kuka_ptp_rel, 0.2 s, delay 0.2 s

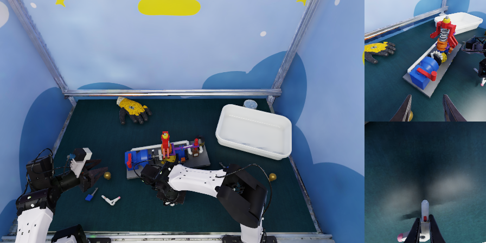R joints 62 106 72 -56 7 77, 172 -28 38, 10 -7 -99, -28 -96 4, 11. L joints 17 42 32 -32 56 36, 233 234 198, 65 -66 -38, -71 -70 -1, 42. Camera -125 -58 883, 64 -1 -77, -1 -100 0

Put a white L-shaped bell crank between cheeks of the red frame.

R: PTP_REL {A1 -0.16, A2 0.40, A3 -0.41, A4 0.64, A5 -0.17, A6 -0.25}
R: GRIP(0.0)
L: GRIP(41.6)
